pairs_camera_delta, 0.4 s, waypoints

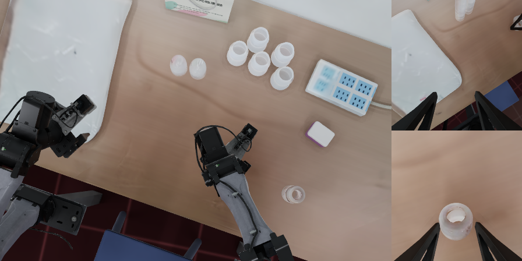R 83 73 1393, 15 -9 98, 79 61 -6, 65. L -280 -14 1252, 36 -20 91, 62 78 -7, 69. Camera 1412, 0 -9 -100

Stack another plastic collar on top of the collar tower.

R: position x=+0 y=-2 z=+0 rotation rx=+0.3 ry=-0.3 rz=+0.1 grip=+1 | L: position x=+0 y=+1 z=+1 rotation rx=-0.1 ry=+0.4 rz=+0.4 grip=+1
